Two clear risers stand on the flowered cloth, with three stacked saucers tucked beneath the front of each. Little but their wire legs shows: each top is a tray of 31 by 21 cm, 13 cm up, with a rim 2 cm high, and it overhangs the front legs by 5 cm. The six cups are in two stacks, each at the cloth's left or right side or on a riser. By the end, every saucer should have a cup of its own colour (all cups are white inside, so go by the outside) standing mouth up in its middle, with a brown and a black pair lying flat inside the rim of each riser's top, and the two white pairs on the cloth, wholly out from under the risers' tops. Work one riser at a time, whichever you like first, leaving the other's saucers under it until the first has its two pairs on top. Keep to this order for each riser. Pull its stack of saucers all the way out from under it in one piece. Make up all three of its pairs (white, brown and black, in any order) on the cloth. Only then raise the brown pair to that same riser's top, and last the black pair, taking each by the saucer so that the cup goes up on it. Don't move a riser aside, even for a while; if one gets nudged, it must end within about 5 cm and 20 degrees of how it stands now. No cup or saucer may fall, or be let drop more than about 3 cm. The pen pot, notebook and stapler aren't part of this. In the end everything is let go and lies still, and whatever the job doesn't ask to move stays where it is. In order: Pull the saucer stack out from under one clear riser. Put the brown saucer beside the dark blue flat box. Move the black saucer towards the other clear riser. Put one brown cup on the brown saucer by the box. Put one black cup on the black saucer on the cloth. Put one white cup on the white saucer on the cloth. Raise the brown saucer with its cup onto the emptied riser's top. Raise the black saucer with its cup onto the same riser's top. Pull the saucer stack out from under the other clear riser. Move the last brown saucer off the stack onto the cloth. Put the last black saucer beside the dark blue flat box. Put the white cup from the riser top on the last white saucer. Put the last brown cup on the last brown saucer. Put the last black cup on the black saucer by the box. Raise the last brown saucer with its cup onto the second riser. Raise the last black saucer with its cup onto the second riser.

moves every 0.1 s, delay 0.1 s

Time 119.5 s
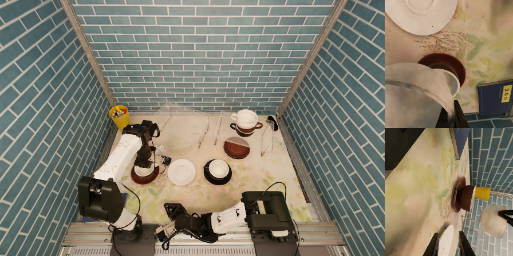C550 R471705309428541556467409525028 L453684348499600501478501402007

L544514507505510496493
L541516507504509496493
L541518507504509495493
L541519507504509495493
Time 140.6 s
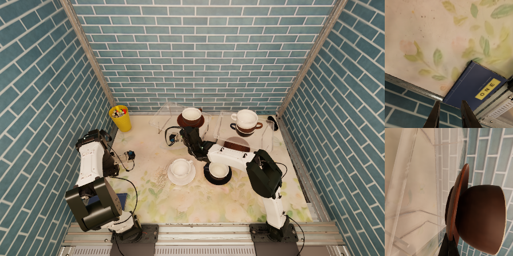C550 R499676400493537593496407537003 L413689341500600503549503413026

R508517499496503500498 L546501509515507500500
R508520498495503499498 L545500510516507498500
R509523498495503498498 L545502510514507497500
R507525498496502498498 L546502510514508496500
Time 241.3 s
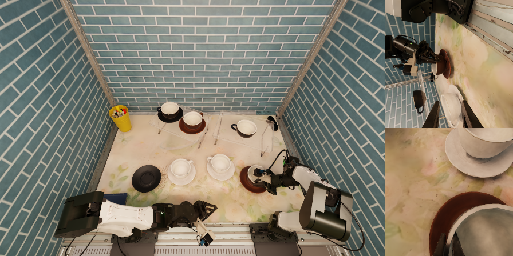C550 R578709337435574518525498597011 L526692302587541528461591487027

R497501497
R498501497
R499501496
R500501496
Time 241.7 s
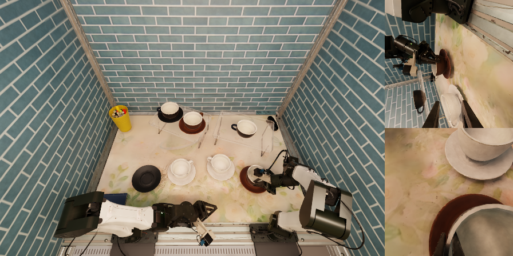C550 R577709337434573518525498597011 L526692302587541528461591487027

R499501496
R499501496498500500516
R499501496498500500516
R500501497498500500513
hold
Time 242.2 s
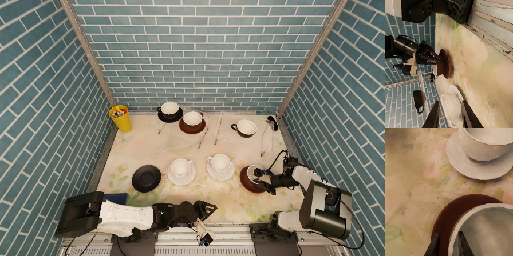C550 R577709337433572518525499597026 L526692302587541528461591487027

hold
hold
R501485500
R500470500
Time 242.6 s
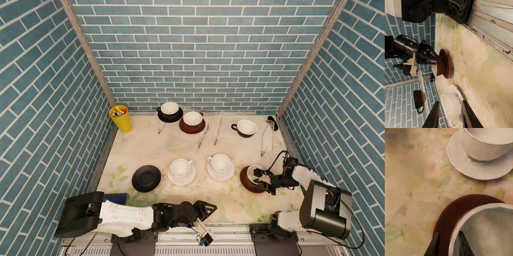C550 R577709336433572517525501597026 L526692302587541528461591487027

R501461502
R502458504503501499500
R497460517498500500500
R493460531494498502500
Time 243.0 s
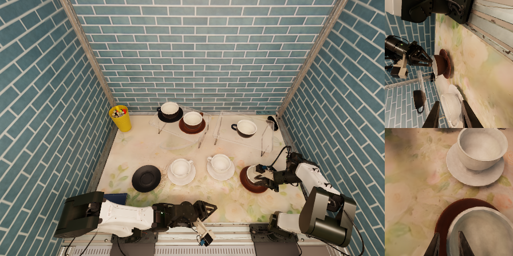C550 R577699337433573517525500597026 L526692302587541528461591487027

R492456546494498501500
R493456550494499500500
R491454549496502502500
R489453548497504503500
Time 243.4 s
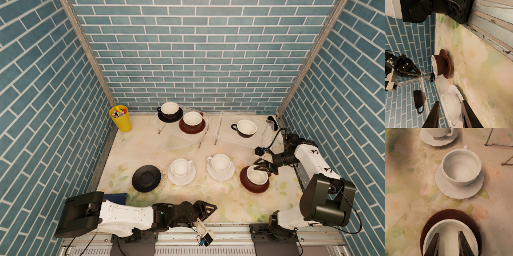C550 R575685352432573512521504598026 L526692302587541528461591487027

R489455548499506504500
R489455550501507504500
R490460548502507503500
R491466545503507503500
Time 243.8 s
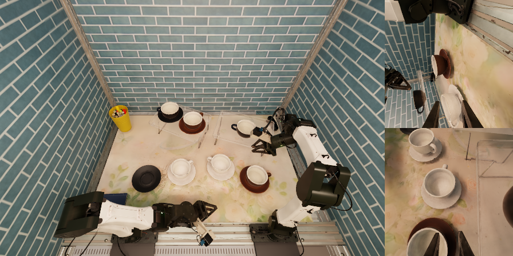C550 R573671370433572516525503597026 L526692302587541528461591487027

R492472539503507503500
R494481539502506502500
R495487539502505500500
R496492537501504499500
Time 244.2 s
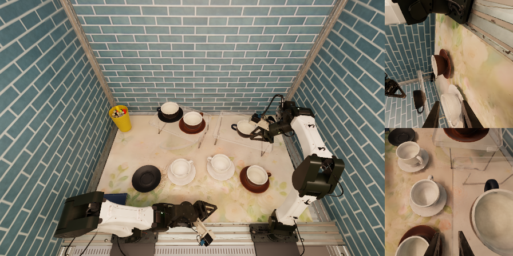C550 R572665381433572520530502595026 L526692302587541528461591487027

R497495531501504499500
R499495524502504498500
R498499516502503499500
R497502512503502499500
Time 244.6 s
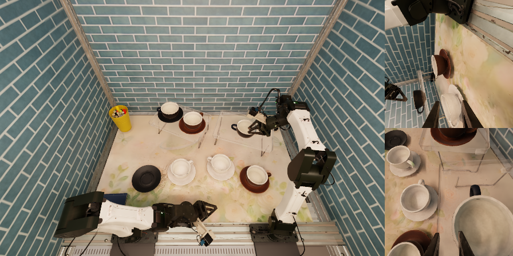C550 R571665389434572521533504594026 L526692302587541528461591487027

R497505511504501499500
R497508511504500499500
R497508511505500499500
R497506512505500499500
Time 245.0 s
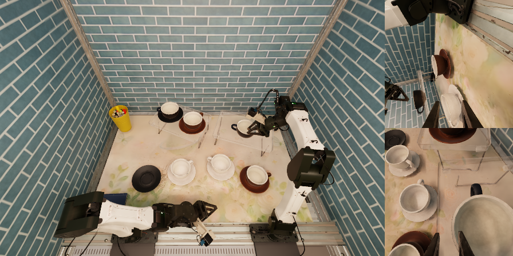C550 R571668389434573520533505594026 L526692302587541528461591487027

R497507511505500499500
R497503511506500499500
R498501511506500499500
R498497510506501499500
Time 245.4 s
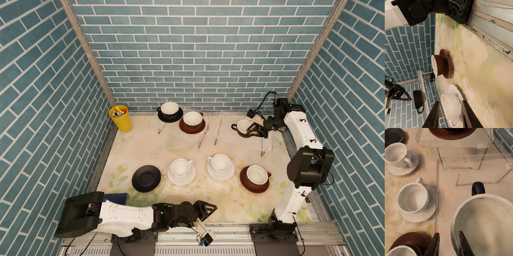C550 R570670389434573519533505594026 L526692302587541528461591487027

R498495510506501499500
R498496509505500499500
R498494509506500499500
R498495508505500499500
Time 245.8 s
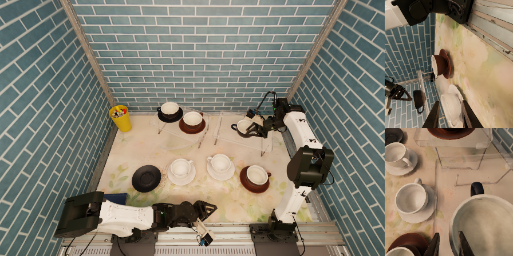C550 R570671390434573520533504594026 L526692302587541528461591487027

R500495506504500499500
R500495504
R501496502
R500496501
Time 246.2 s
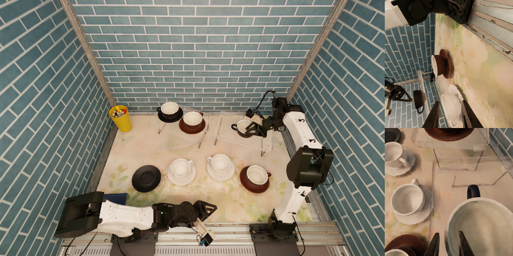C550 R570671391435572522533501594026 L526692302587541528461591487027

R500496500
R500497500
R500497500
hold
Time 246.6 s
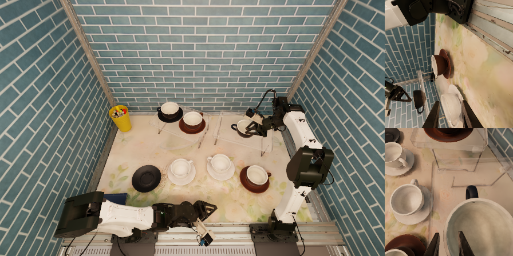C550 R570670392435572523533500594026 L526692302587541528461591487027

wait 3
R498507504502500500500
R495513509505501500500
R492522506503500500500
R491526503
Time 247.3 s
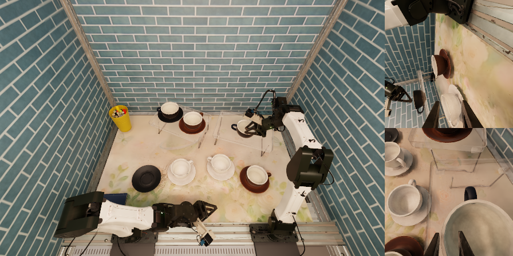C550 R569672393435572524533499594026 L526692302587541528461591487027

R494516501
R498508500501501500500
R500500501501501500494
R501497500501501500494
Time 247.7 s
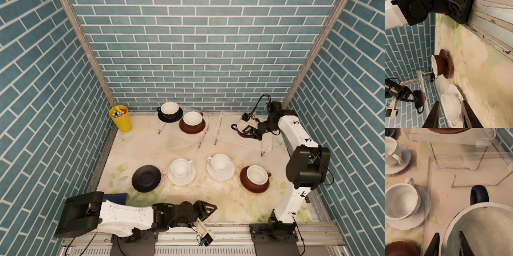C550 R567678393435572523533500594025 L526692302587541528461591487027

R501498499
hold
hold
hold
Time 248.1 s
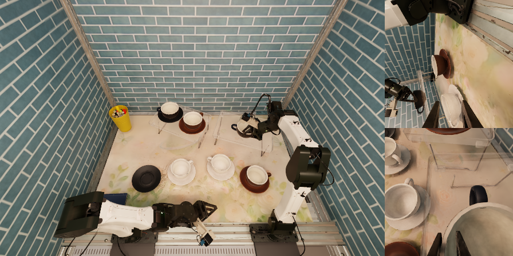C550 R567677393435572524533499594021 L526692302587541528461591487027

R500500499500500500480
R500502499500500500480
R500503499500500500490
R500502499500500501490
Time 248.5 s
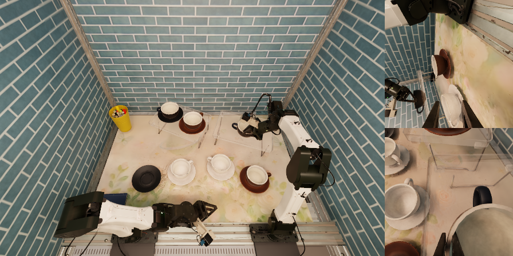C550 R567677393435572525534498594011 L526692302587541528461591487027

R500502500499500501490
R498489500501499502490
R497476500502498502490
R502469499503498503490
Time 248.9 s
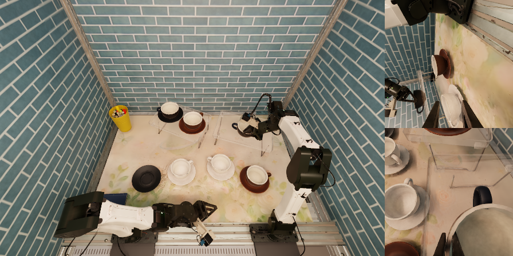C550 R567677392435572524534499594011 L526692302587541528461591487027

R507463500504497504490
R509464502505497504490
R510465502504498504490
R491473497503497504490
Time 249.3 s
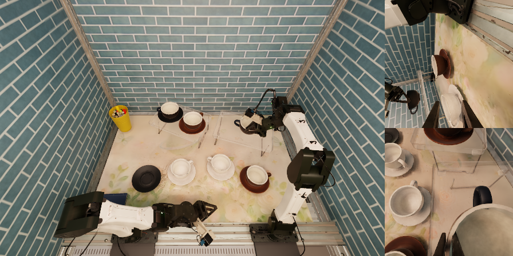C550 R570666392436572526534497594011 L526692302587541528461591487027

R472480492503495503490
R461484488502494503490
R453481484504493503490
R455476485507494503490
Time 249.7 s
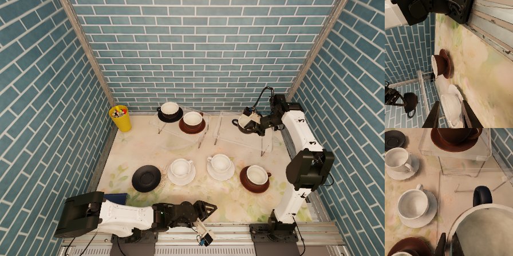C550 R563665389434572521530500595011 L526692302587541528461591487027

R461476487508496502490
R462479489508496502490
R461483490508496502490
R462486491507495502490
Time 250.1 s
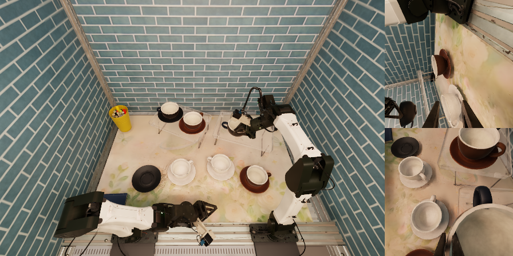C550 R548662381432572516523500597011 L526692302587541528461591487027

R461486491507495502490
R460485491508495503490
R462485491508496503490
R460485490508495504490
